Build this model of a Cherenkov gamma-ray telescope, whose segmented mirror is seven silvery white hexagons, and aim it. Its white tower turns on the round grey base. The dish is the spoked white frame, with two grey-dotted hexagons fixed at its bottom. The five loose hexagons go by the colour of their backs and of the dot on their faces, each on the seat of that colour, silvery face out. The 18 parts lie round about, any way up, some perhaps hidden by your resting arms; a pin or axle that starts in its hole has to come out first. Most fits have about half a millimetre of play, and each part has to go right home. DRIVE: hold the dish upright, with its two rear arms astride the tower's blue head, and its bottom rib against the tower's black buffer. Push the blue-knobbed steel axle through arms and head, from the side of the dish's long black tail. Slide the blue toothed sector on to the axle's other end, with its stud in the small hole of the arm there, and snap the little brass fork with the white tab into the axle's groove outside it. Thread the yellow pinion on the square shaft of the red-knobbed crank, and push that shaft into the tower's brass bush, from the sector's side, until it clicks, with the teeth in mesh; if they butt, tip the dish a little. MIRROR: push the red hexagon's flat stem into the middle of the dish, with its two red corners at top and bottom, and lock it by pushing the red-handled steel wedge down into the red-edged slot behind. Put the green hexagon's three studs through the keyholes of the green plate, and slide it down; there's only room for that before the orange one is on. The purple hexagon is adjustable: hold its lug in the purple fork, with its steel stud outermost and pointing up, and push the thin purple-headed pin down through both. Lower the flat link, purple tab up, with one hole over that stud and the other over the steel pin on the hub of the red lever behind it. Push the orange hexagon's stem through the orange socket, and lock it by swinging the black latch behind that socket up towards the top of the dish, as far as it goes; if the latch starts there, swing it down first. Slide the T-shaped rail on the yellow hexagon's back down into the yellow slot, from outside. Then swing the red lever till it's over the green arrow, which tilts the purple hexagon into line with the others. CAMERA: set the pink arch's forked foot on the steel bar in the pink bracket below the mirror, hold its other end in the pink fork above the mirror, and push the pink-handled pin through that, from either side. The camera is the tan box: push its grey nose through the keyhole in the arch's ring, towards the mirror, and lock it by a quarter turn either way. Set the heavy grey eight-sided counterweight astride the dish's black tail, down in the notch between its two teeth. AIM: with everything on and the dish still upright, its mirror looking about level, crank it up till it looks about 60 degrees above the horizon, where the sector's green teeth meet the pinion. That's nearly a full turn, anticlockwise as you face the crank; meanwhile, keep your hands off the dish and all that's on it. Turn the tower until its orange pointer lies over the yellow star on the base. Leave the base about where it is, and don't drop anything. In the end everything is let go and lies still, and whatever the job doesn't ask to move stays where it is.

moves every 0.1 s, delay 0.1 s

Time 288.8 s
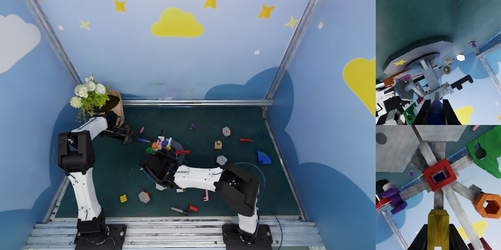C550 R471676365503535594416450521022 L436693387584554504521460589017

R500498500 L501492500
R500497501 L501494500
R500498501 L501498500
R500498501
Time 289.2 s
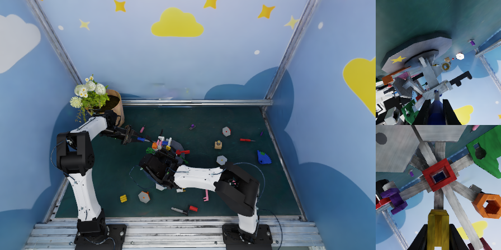C550 R471676365503535594416450521022 L437691386584554505521459589017

hold
hold
hold
hold
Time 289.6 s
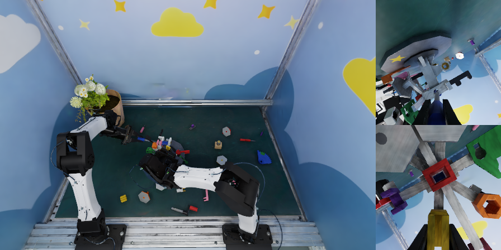C550 R471676366503535594416450521022 L437691386584554505521459589017

hold
R500498500
R501496501
R500497501
R501497500
R500498500
hold
hold
R500498500
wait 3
L502501500
L504502499499499500490
L505501499
L506500499
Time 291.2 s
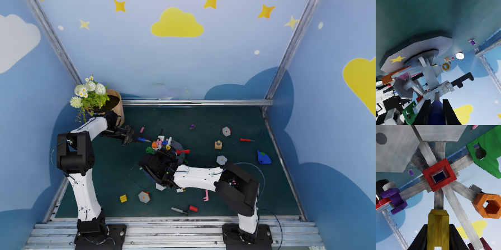C550 R471676366503535594416450521022 L438692386584554504521460589017

L506496501
L506495501
L506494501
L505494501
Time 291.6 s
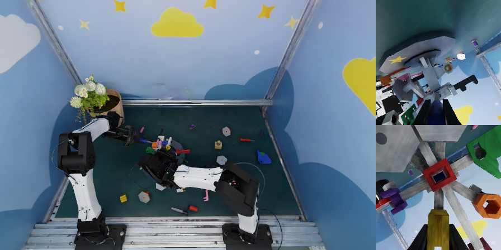C550 R471676366503535594416451521022 L440693385584554504521461590017

L506494501
L508494501
L509493502511500498490
L510493502519501496490
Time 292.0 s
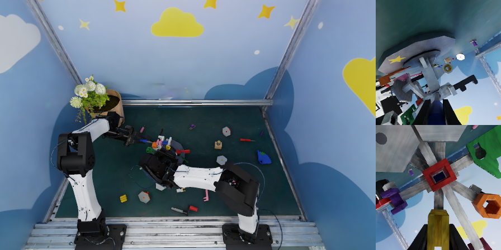C550 R471676366503535594416451521022 L440693385584554506519460590017

L511493501517501496490
L512494501511502496490
L513497493492502499490
L513499486477502501490
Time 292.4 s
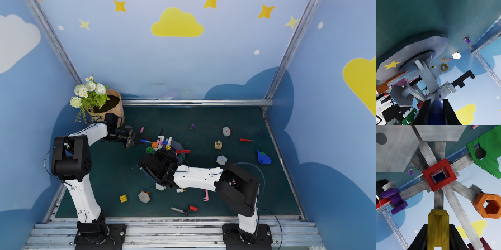C550 R471676366503535594416451521022 L440692385584552514518449584017

L514498492473503503490
L516498497473503502490
L517500496481502500490
L517501494490502499490
